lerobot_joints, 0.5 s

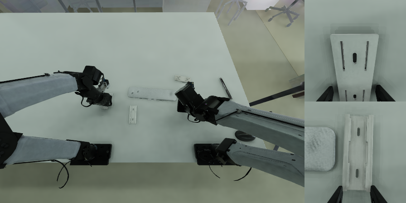R joints 40 81 37 -26 20 42, 246 -178 36, 45 -6 -89, -9 -100 2, 40. L joints -6 95 51 -46 0 3, 257 283 14, -1 1 -100, -16 -99 0, 60. Camera 58 2 558, 36 0 -93, 0 -100 0
{"right_j1.pos": 40.4, "right_j2.pos": 81.1, "right_j3.pos": 36.8, "right_j4.pos": -26.4, "right_j5.pos": 19.9, "right_j6.pos": 41.6, "right_grip.pos": 42, "left_j1.pos": -6.0, "left_j2.pos": 95.5, "left_j3.pos": 50.7, "left_j4.pos": -46.1, "left_j5.pos": 0.1, "left_j6.pos": 2.8, "left_grip.pos": 63}

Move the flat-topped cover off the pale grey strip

{"right_j1.pos": 41.2, "right_j2.pos": 84.0, "right_j3.pos": 36.4, "right_j4.pos": -22.6, "right_j5.pos": 19.8, "right_j6.pos": 41.4, "right_grip.pos": 0, "left_j1.pos": -6.3, "left_j2.pos": 93.3, "left_j3.pos": 52.7, "left_j4.pos": -49.6, "left_j5.pos": 0.0, "left_j6.pos": 2.5, "left_grip.pos": 65}
